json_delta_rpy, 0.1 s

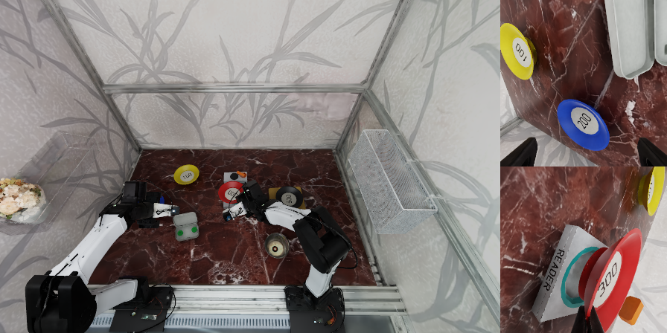R 363 -30 78, 55 47 -69, 57 39 72, 3. L 297 301 125, 50 0 -86, -86 1 -50, 89. Camera -107 -85 905, 63 1 -78, 1 -100 -1

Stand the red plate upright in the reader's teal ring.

{"right": {"position": {"x": -0.4, "y": 0.4, "z": 0.0}, "rotation": {"roll": 0.2, "pitch": -0.1, "yaw": 0.3}, "grip": 0.00}, "left": {"position": {"x": -0.3, "y": -0.4, "z": 0.1}, "grip": 0.97}}
